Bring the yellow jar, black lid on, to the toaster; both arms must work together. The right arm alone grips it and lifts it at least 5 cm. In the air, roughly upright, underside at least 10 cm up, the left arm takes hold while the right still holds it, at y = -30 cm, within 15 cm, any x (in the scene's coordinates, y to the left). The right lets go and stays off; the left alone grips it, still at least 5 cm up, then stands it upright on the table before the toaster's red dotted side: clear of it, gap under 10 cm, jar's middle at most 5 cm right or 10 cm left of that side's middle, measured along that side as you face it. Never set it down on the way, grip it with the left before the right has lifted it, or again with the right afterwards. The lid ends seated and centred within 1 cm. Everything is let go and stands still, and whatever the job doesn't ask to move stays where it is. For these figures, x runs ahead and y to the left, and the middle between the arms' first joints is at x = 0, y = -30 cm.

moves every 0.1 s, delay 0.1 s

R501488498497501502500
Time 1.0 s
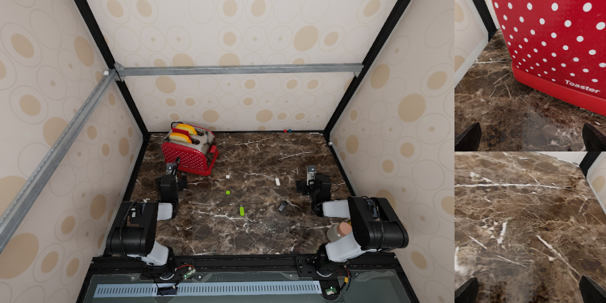C551 R606708371519553583596474494095 L433700373476541588597515519095

R503475496493502503500
R505453495489504505500
R506438494486506507500
R510446482479508510500
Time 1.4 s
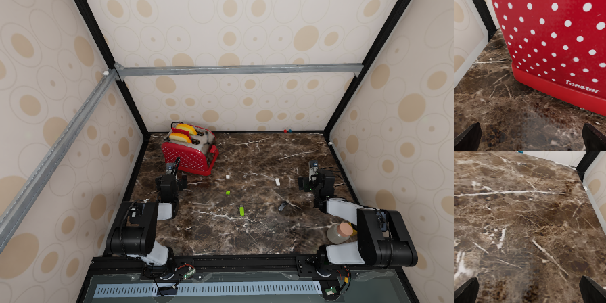C551 R606697372520556581597475494095 L433700373476541588597515519095

R512462469472508511500
R516484455467508512500
R517493448466508513500
R518502443468507513500
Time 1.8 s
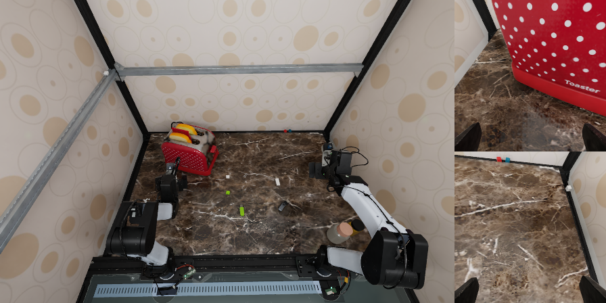C551 R612678369521569569598481489095 L433700373476541588597515519095

R518505443471506513500
R512509453477504511500
R512511456479502510500
R513511458481501509500
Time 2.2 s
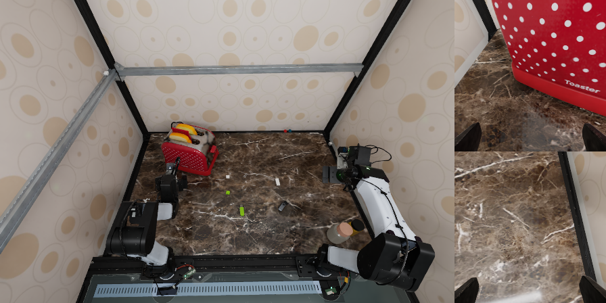C551 R620677355519585548598488483095 L433700373476541588597515519095

R515508461483501508500
R516506461484501508500
R516505461484501509500
R515505463484501508500
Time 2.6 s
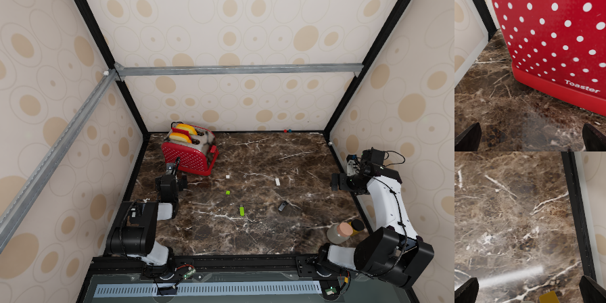C551 R627680344515593533597492479095 L433700373476541588597515519095

R514505464485500508500
R510504467486499508500
R510502469488499508500
R507501474490499507500
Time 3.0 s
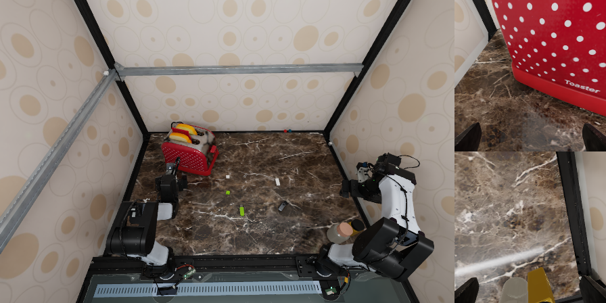C551 R634682335511597520597494476095 L433700373476541588597515519095

R503500480492498506500
R501500484493498505500
R501499486494498505500
R501499487495499504500
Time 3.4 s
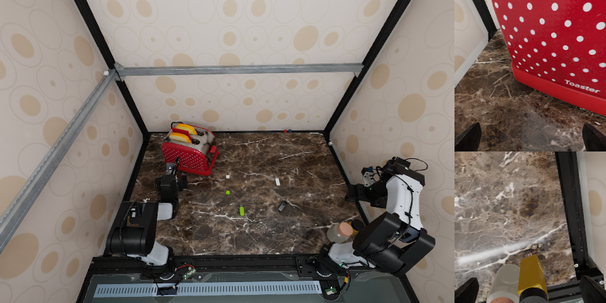C551 R637683328506599512597497475095 L433700373476541588597515519095

R502499488495500504500
R501498489495499504500
R502498489495500503500
R502499489495500503500
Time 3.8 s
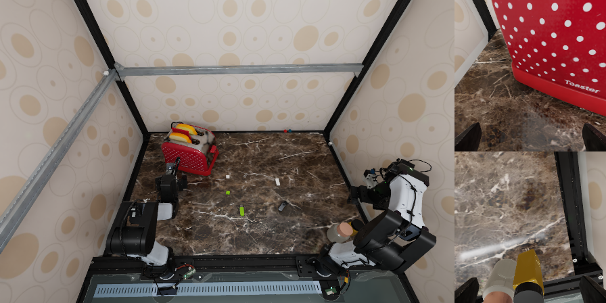C551 R639683326504600508597498474095 L433700373476541588597515519095

R500499490496499503500
R499498492497499502500
R498497494497499502500
R497497495498499502500
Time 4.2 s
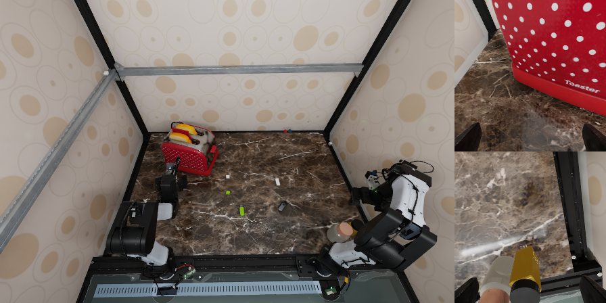C551 R640684324503600506596499474095 L433700373476541588597515519095

R498497495498499502500
R498497496
R498497496
R497497496
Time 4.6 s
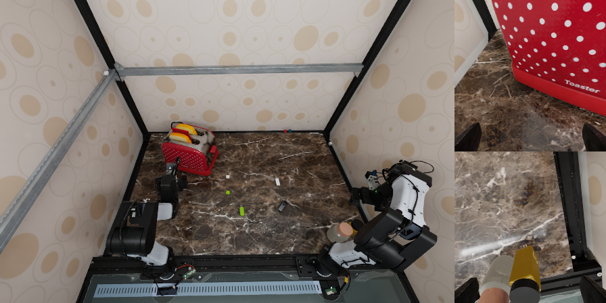C551 R640684324503600506597499474095 L433700373476541588597515519095

R497497496
R497497496
R498497496
R498497496
R498498497
R498499497
R498499497
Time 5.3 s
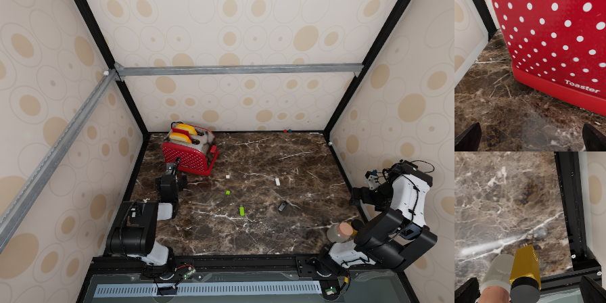C551 R639683324503600506597499474095 L433700373476541588597515519095

R498499497
R498499497
R499499497
hold
hold
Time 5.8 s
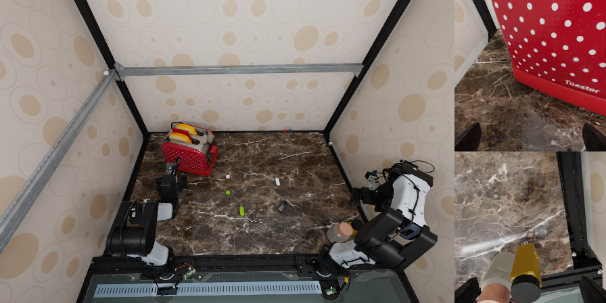C551 R639683323502600505597499475095 L433700373476541588597515519095

hold
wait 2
R499500499499505500490
R498500497499510501490
R498501493498517501493
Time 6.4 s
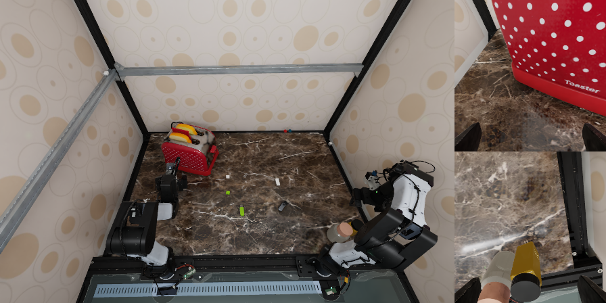C551 R639683323501600504596500474088 L433700373476541588597515519095

R497501491498523502500
R496501488497527502500
R495501487497530502500
R494501486497530502500
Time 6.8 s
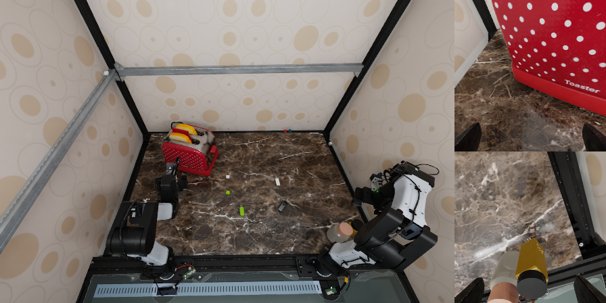C551 R639683321500600503590501456084 L433700373476541588597515519095

R494502485497531502500
R493502483497531503500
R492502483497531503500
R491502483496531503500
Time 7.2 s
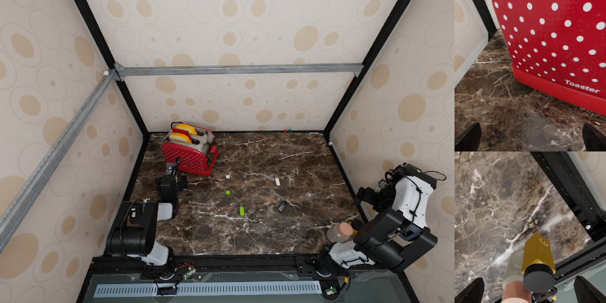C551 R639683319499600501577502436084 L433700373476541588597515519095

R491503484496531502500
R491504484496531502500
R491505484497531503500
R491508484497531503500
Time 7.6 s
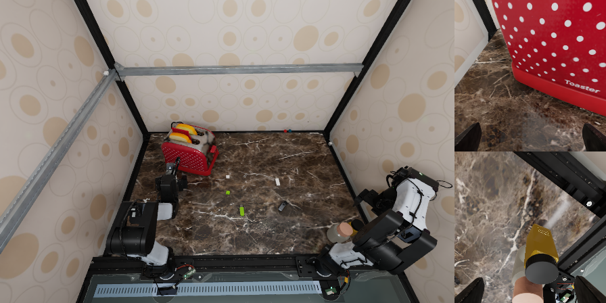C551 R637683315496600499553501415084 L433700373476541588597515519095

R491510485497531503500
R492522487497526502500
R493529490498521501500
R495529494499516500500
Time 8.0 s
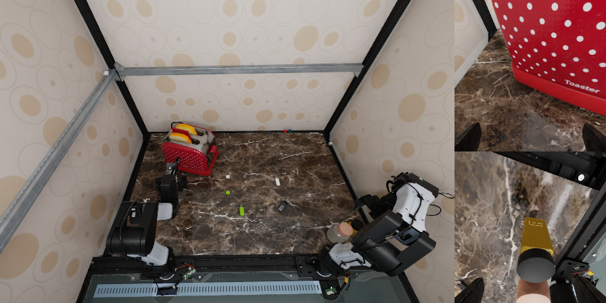C551 R636686311492600496531499405084 L433700373476541588597515519095

R500525499501511498500
R503521502502507497500
R502520502502505497500
R501517501502503498500
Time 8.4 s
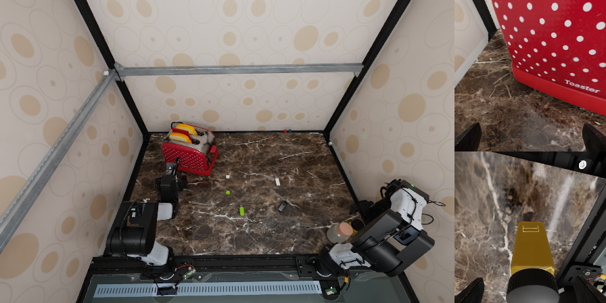C551 R635695310491599495521497402084 L433700373476541588597515519095

R501515501502503498500
R500514501
R500514500
R499513500
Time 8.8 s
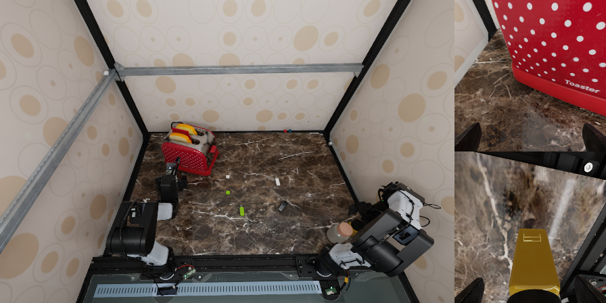C551 R635699310492600497520498402084 L433700373476541588597515519095

R499512500
R498512499
R498511499
R498509498
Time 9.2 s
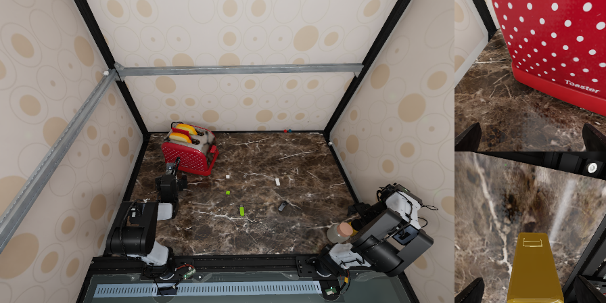C551 R635701310492600497519499402084 L433700373476541588597515519095

R498507499
R497506498
R496506498
R496505497
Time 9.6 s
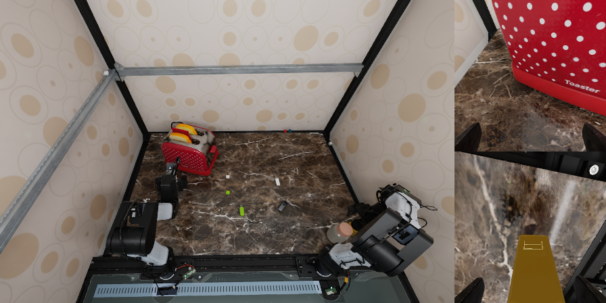C551 R635702310493600498519499402084 L433700373476541588597515519095

R496506497
R496506497
R496506497
R496505497
R496505497
R497504498
R498503499
R497503499
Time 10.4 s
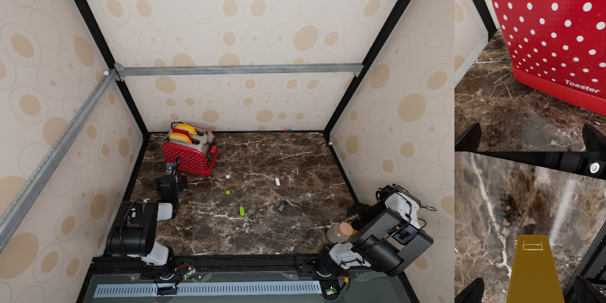C551 R635702310493600497519499402084 L433700373476541588597515519095

R497503498
R497503498
R497503498
R497503498
R497503499
R498502499
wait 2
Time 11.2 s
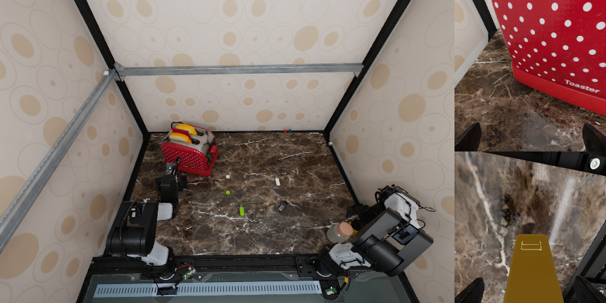C551 R635703309492600497518498402084 L433700373476541588597515519095

hold
R500500500500500500460
R500500500500500500460
R500500500500500500460
